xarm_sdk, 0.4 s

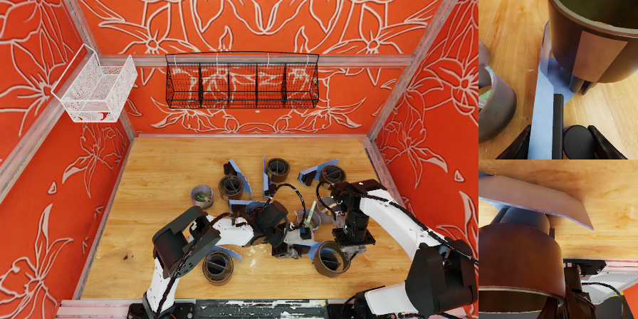R 145 -266 106, -36 -5 -93, 9 -100 2, 6. L 194 -130 42, -11 -78 -62, -99 14 0, 53. Camera -126 68 894, 64 0 -77, 0 -100 0
right.set_servo_cartesian([144.9, -266.3, 106.1, 178.9, 21.5, 4.7])
right.set_gripper_position(58)
left.set_servo_cartesian([194.4, -130.2, 41.7, -179.7, -51.9, -98.3])
left.set_gripper_position(485)

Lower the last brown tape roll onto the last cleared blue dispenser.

right.set_servo_cartesian([153.1, -265.6, 70.7, 178.2, 20.0, 5.0])
right.set_gripper_position(0)
left.set_gripper_position(120)
